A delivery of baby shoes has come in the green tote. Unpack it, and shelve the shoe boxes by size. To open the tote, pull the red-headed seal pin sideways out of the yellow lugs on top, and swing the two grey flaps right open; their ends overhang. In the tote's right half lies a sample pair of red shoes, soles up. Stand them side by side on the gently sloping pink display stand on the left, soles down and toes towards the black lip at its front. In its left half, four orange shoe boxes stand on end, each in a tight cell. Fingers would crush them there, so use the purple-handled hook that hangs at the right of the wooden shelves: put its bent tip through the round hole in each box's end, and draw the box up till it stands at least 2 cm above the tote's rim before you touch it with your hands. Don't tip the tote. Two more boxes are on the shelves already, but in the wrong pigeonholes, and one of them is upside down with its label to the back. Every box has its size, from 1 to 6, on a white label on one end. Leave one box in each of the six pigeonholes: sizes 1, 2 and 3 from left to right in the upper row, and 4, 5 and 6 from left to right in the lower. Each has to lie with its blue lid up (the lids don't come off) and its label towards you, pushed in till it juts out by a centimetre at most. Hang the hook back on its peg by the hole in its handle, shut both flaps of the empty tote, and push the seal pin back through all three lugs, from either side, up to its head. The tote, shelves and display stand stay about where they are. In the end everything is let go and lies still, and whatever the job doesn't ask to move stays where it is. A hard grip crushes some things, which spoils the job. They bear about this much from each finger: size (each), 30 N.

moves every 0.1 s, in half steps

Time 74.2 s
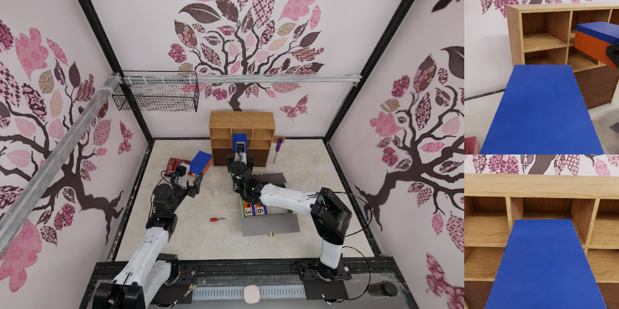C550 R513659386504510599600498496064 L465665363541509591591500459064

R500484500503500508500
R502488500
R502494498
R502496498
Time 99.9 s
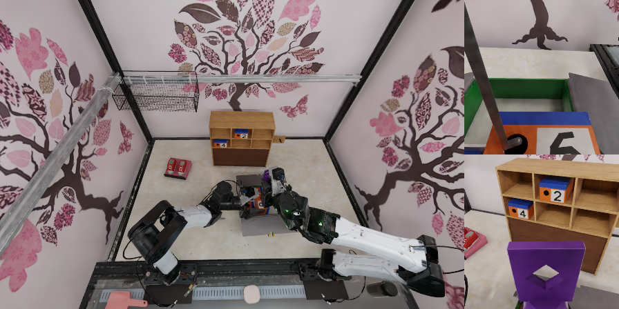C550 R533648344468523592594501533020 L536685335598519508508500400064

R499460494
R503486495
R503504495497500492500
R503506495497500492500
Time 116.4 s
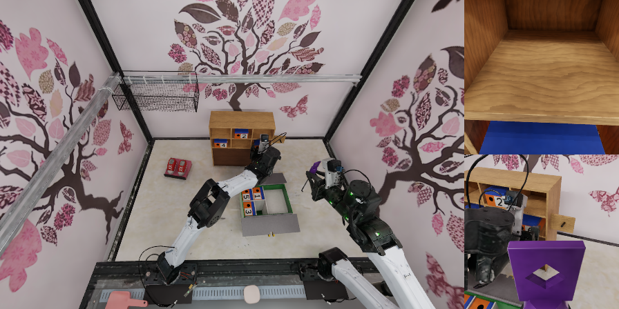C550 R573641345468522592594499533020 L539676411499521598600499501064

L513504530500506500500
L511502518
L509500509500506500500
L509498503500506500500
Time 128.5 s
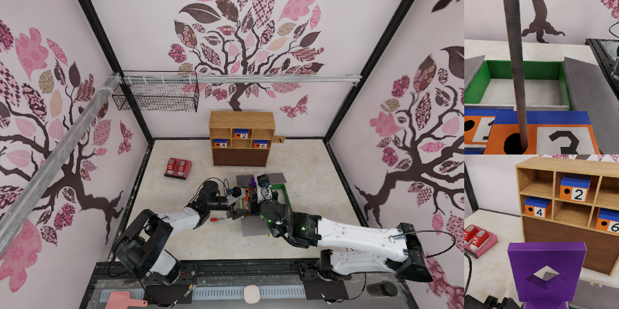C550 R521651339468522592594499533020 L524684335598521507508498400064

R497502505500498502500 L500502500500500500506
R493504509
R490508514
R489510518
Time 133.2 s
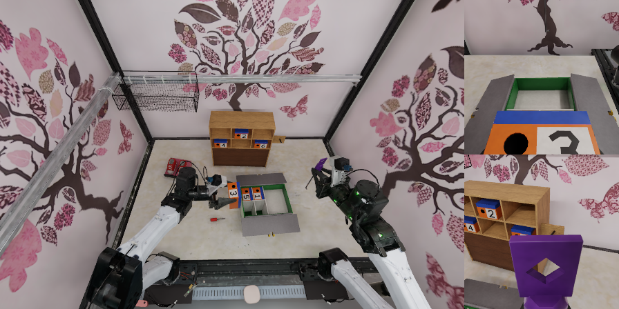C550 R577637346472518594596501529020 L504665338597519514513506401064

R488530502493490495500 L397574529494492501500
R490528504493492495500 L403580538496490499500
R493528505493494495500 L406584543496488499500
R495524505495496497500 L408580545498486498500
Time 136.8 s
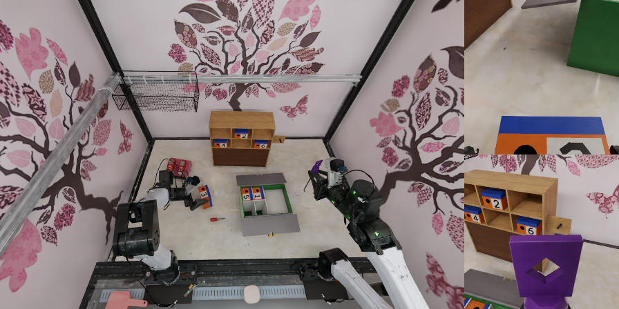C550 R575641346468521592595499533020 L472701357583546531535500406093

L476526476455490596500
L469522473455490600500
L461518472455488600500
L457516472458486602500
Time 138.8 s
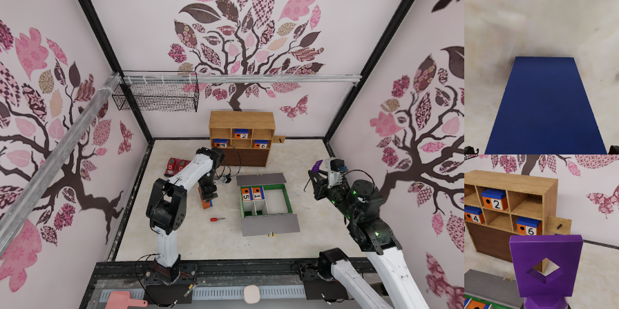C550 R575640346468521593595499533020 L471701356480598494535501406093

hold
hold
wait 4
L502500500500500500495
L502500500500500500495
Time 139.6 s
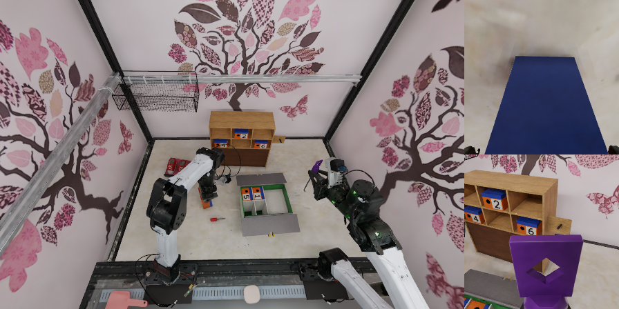C550 R575640346468521593595499533020 L471701356480598493535501406090

L500500500500500500492
L500500500500500500492
L500500500500500500492
L500500500500500500492
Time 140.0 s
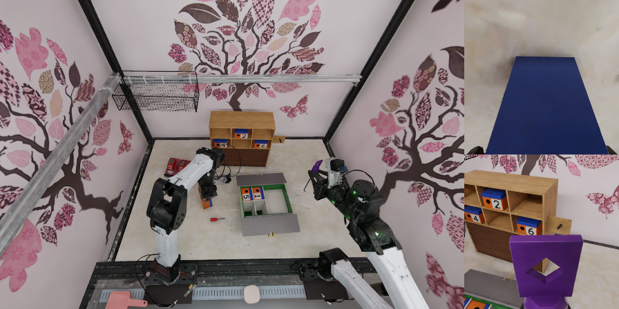C550 R575640346468521593595499533020 L471701356480598493535501406078

L500500500500500500492
L500500500500500500492
L500500500500500500492
L500500500500500500492
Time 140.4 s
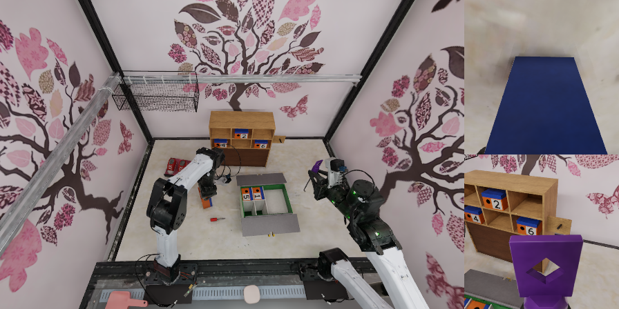C550 R575640346468521593595499533020 L471701356480598493535501406066

L500500500500500500492
L500500500500500500492
L500500500500500500492
L500500500500500500495
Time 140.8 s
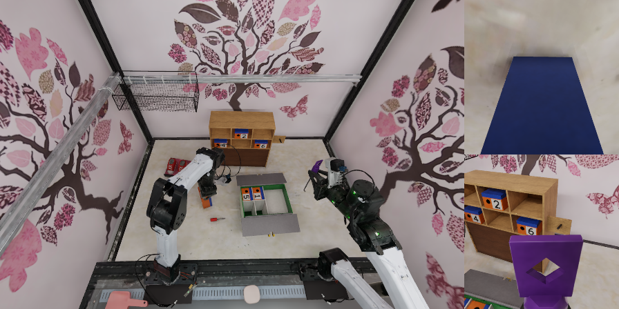C550 R575640346468521593595499533020 L471701356480598493535501406064

L500500500500500500495
L498482502502498502506
L496462503505494505500
L522434525529488505500
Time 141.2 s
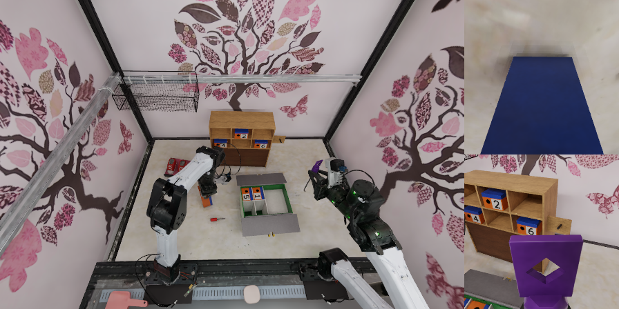C550 R575640346468521593595499533020 L471698357480598495537503407064

L548416547550482508500
L579404560571478503500
L594390568585472497500
L594388570593466485500
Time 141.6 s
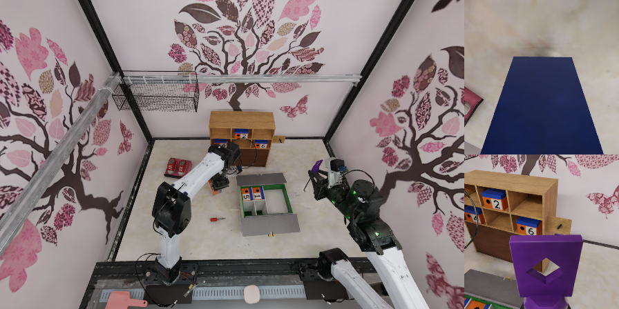C550 R575640346468521593595499533020 L485688363477595521542529414064

L595378574599462476500
L595376572600460464500
L599372571602460455500
L598372565600460443500
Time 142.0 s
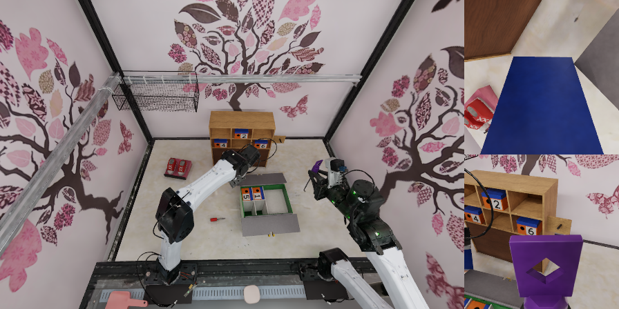C550 R575640346468521593595499533020 L500680369481585550554551433064

L599372559597460436500
L597378549594460426500
L594384542589460421500
L589390534584462416500
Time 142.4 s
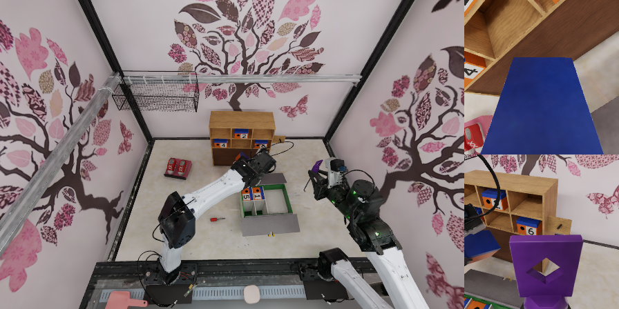C550 R575640346468521593595499533020 L518670375492562578577553465064

L588390529581462410500
L585394523574464405500
L583404515569466402500
L579430512558472410500
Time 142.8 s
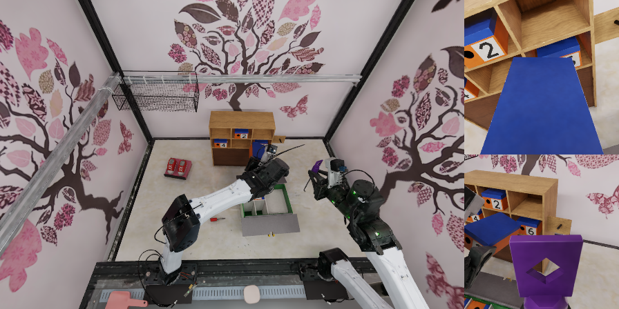C550 R575640346468521593595499533020 L532661376500540592594531486064

L575454510548476417500
L551466530533484442500
L528466550524490460500
L507456556518490473500
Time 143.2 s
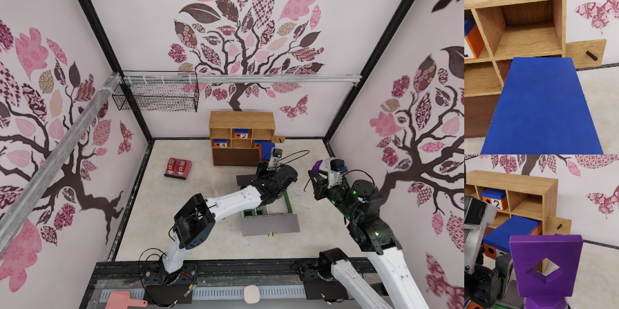C550 R575640346468521593595499533020 L543664378503527596599509494064

L493446560517490477500
L492444542515492479500
L500454522513496482500
L504462512512498486500
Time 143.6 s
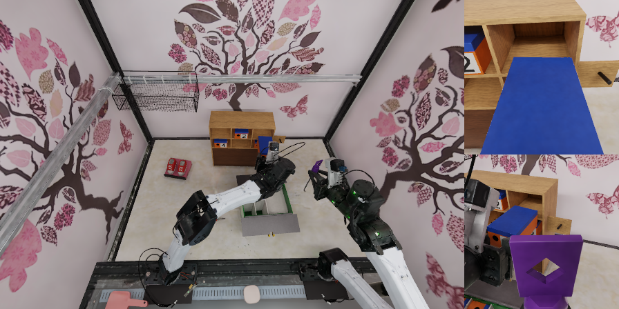C550 R575640346468521593595499533020 L542661384500525597600505498064

L505466507510500486500
L505466507510500486500
L505464507510500486500
L505466507510500488500
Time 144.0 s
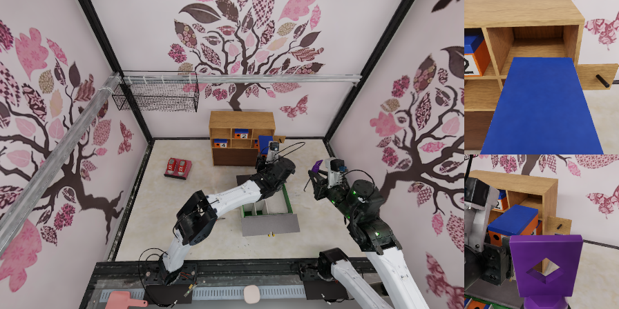C550 R575640346468521593595499533020 L542660384501523597600503498064

L503470506509500491500
L501480504507500493500
L498488502
L496494501
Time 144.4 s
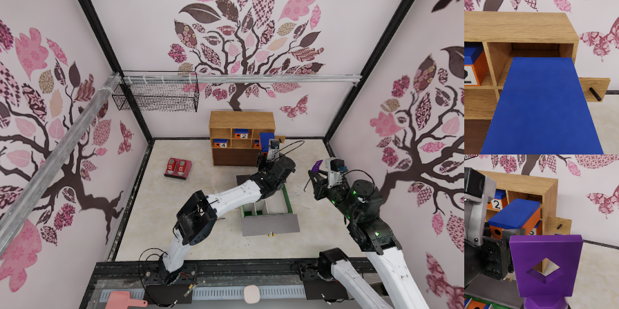C550 R575640346468521593595499533020 L543657385502520598600499498064

L496500501
L494502499
L496502499
L496502499
L496502499
L496502499
L496502499
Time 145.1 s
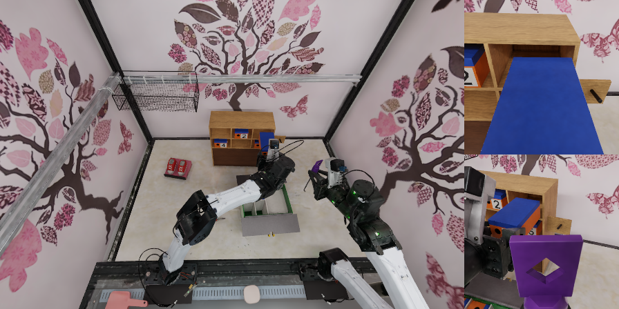C550 R575640346468521593595499533020 L543657385502520598600499498064

L498502498
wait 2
L500498498
L488498504498496500500
L482496511
L475496518500492500500
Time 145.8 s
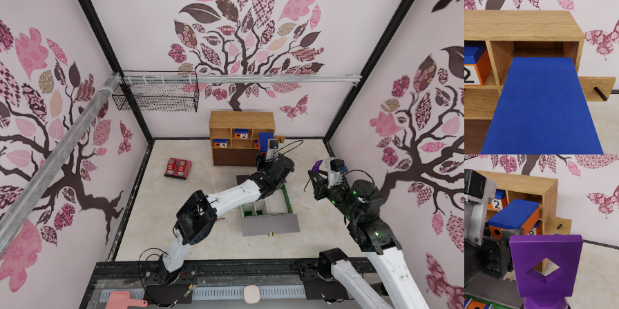C550 R575640346468521593595499533020 L542658386501520598600500499064

L473494521500492498500
L482494513500494498500
L490494504
L503494518500504500500
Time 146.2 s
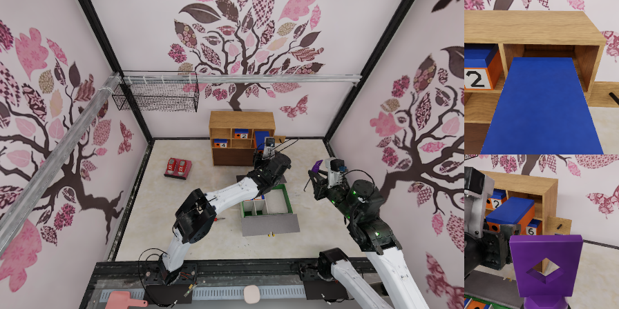C550 R575640346468521593595499533020 L539658388498521598600500502064

L512494535500508502500
L515492568500510500500
L519494596500510500500
L525510603498510502500
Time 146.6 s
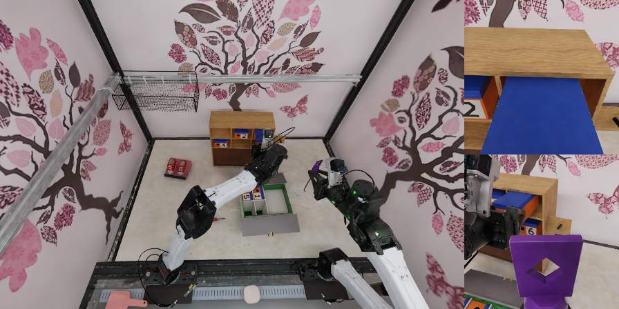C550 R575640346468521593595499533020 L538654398500519598600499500064

L524526597497510505500
L522528575497508505500
L524526559496508503500
L523528543498506502500
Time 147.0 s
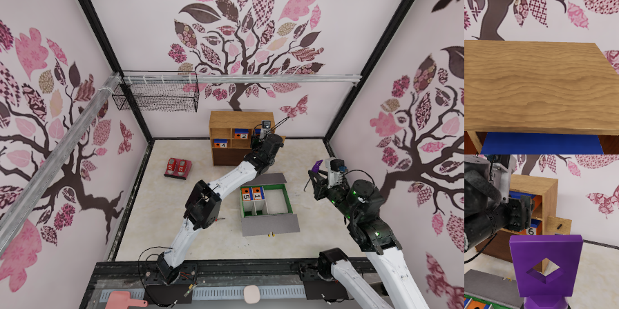C550 R575640346468521593595499533020 L538654411501519598600498499064

L520528533498504502500
L516530524
L515526516
L514524510
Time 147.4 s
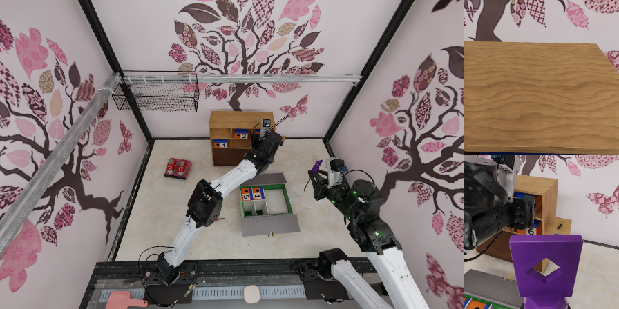C550 R575640346468521593595499533020 L539655413502519598600499499064

L513522508
L514522510
L514522510
L513520508
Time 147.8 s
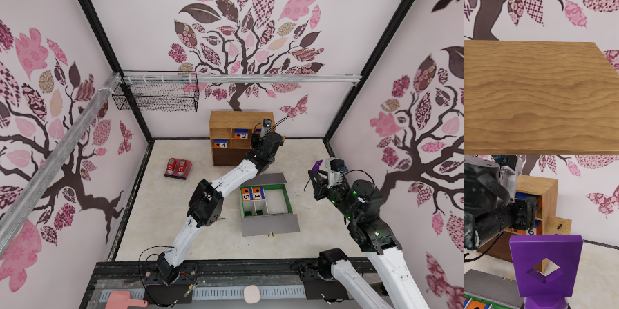C550 R575640346468521593595499533020 L540657414502519598600499498064

L507516505
L504506501
hold
hold
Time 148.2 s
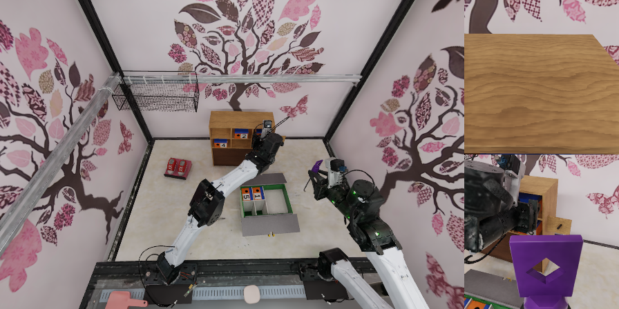C550 R575640346468521593595499533020 L540658414503520598600500497064

L500500500500500498514
L500500500500500498508
hold
hold
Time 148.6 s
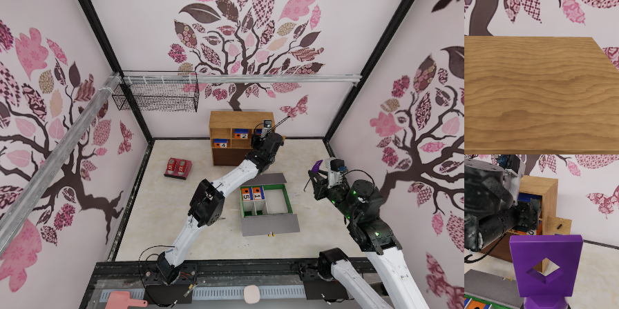C550 R575640346468521593595499533020 L541657414503519598600499497072

L500504500
L500504500
L500504500
L499500484502498498500
L499496470
L500494447
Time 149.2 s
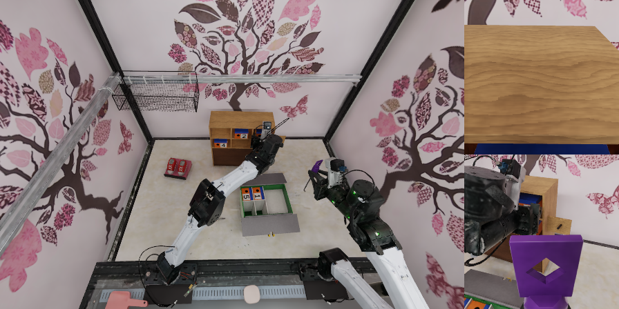C550 R575640346468521593595499533020 L540661414502520598600500498072

L493472430503496495500
L498460397500506500500
L501456380498516502500
L481466382492536511504
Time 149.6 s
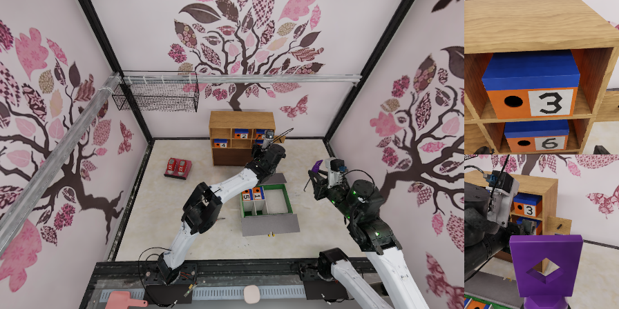C550 R575640346468521593595499533020 L541663399507526596600504491072

L465476394486554516500
R491498509502508502500 L452492402483570519507
R484496517503514506500 L445504412481580519505
R444502527503514508500 L447516411484586517508
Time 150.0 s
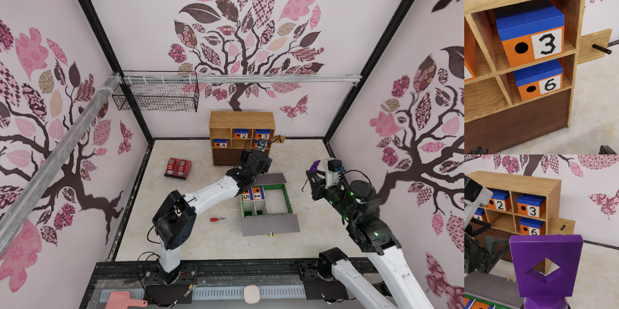C550 R572640346468520592594500533020 L531664385532538587592510462081

R415510540504516510500 L456520404486592512505
R390522546503514508500 L461524395489596506507
R386528549503518508500 L462520391494598499505
R388528546506518509500 L460518387499598492507
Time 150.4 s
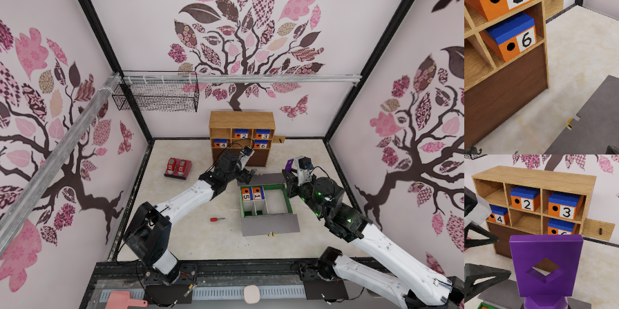C550 R550645351465523591593500536020 L520670374561547564570507429090

R385522543510516511500 L459514385504598485500
R383516539510514513500 L459510385508598476500
R380504535515512516500 L457506383513596468500
R396496531515510518500 L452506388518588461500
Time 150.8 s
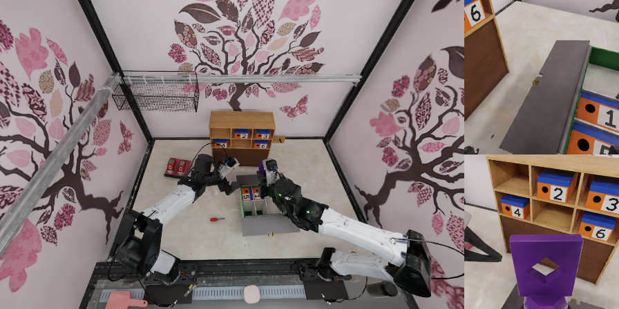C550 R529655356467525591594497535020 L509677363584541535539499408093

R413496526515508518500 L450506391521582456500
R448506516511506517500 L472502411520564460500
R467516511508504515500 L495504432515548467500
R485526505506504509500 L523510452509532478500
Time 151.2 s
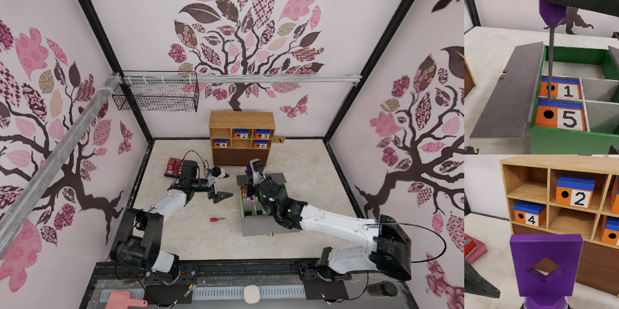C550 R519658359466520592594500534020 L503680354596525515516499401093

R494544499503504504500 L535516466504522489500
R497546496 L530506475503514493500
R499534496 L519500479503510495500
R500518498 L508498485502506498500
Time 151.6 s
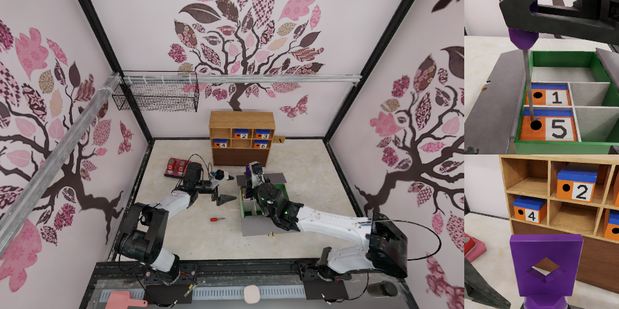C550 R519662359467519592594500534020 L507681352597522509510501400093

R500512498 L503502483
R499516496 L503504483
R499518496 L501504484
R499518496 L501504484
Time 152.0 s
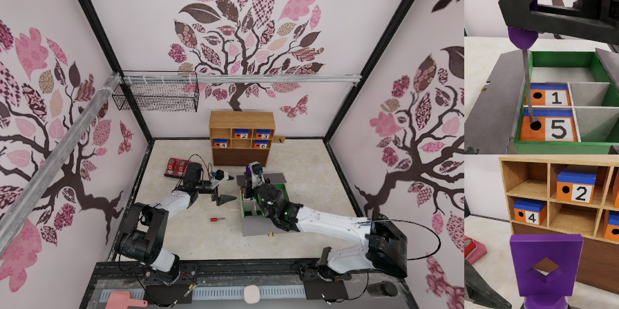C550 R519661359467518593594501533020 L507681352597522509509501400093

R500516498 L500502488
R502508500 L501500492
L501496494
L499498496
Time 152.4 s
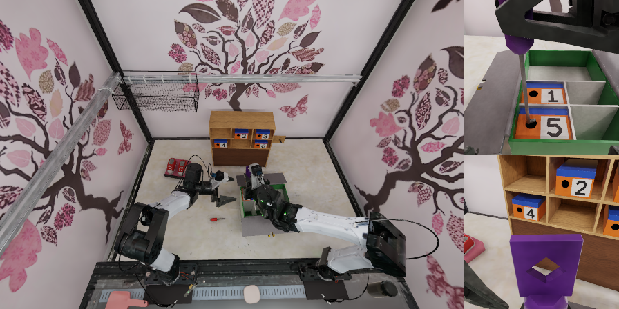C550 R519663359468519593595500533020 L507682351597522508508499400093

L499496496
L500496498
hold
hold
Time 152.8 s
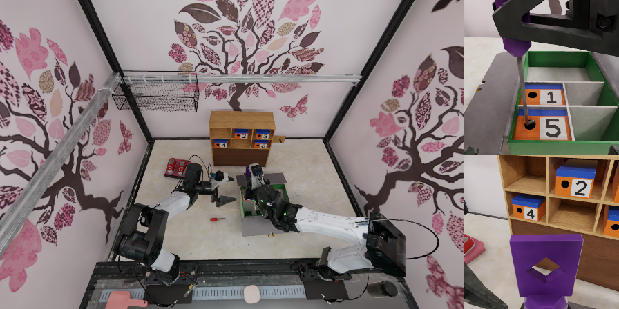C550 R519663359468519593595500533020 L507681350597521508508500400093

hold
hold
R500504500502498502500
R500508500505498503500
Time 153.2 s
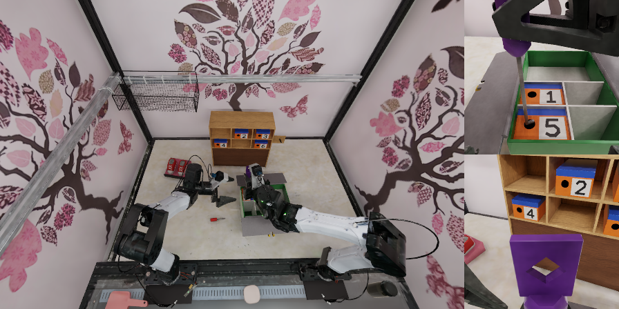C550 R519664358468519593595501533020 L507682350597522508508500400093

R498522500502498502500
R496528501502498500500
R496522501
R496512501
